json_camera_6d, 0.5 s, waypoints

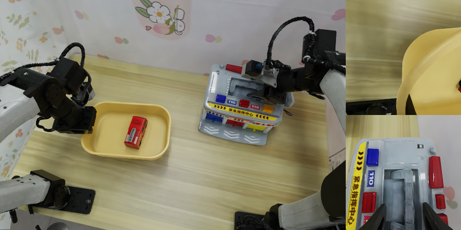R 232 -83 674, -55 2 83, 23 -96 17, 51. L -244 44 676, 14 42 90, 99 1 -16, 2. Camera 741, 0 -43 -90
{"right": {"position": [0.232, -0.083, 0.674], "rotation": [-0.803, -0.284, -0.523, 0.226, -0.958, 0.173], "gripper": 0.051}, "left": {"position": [-0.244, 0.044, 0.676], "rotation": [0.074, -0.906, 0.417, 0.988, 0.008, -0.157], "gripper": 0.002}}

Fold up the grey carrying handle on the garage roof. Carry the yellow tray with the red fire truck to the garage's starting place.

{"right": {"position": [0.232, -0.083, 0.674], "rotation": [-0.803, -0.286, -0.523, 0.227, -0.958, 0.174], "gripper": 0.052}, "left": {"position": [-0.208, 0.109, 0.637], "rotation": [0.143, -0.894, 0.426, 0.980, 0.069, -0.185], "gripper": 0.000}}
